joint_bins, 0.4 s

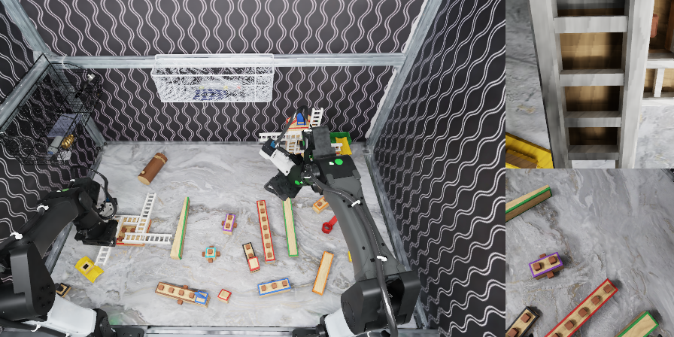R joints 11 87 91 -58 -28 -36, 360 -159 280, 41 56 -72, 82 -58 2, 70. L joints 17 90 62 -62 1 14, 258 352 85, -1 0 -100, -5 -100 0, 31. Camera -101 -108 914, 62 1 -79, 1 -100 -1

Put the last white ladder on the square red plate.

128 128 128 128 128 128 188 129 129 118 139 128 130 0
